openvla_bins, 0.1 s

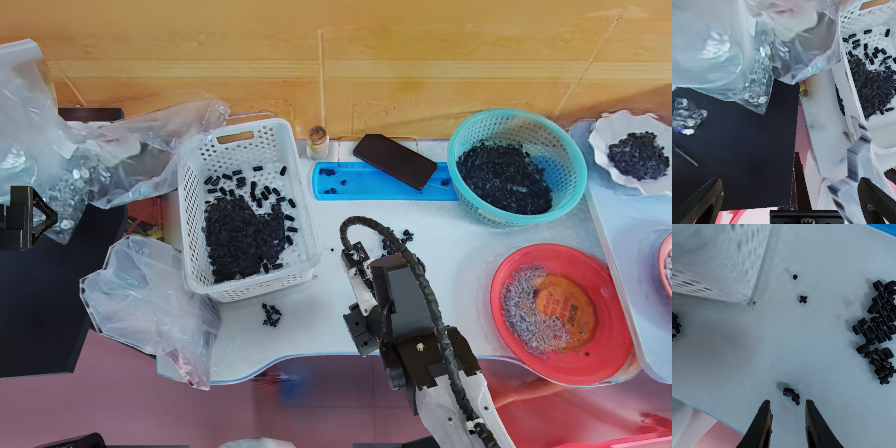R 46 130 680, -25 -4 97, 88 -42 21, 26. L -374 -8 489, -1 1 100, 100 1 0, 93. Camera 728, 0 -46 -89

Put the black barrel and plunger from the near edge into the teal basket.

128 130 131 128 128 128 73 128 128 128 128 128 128 255
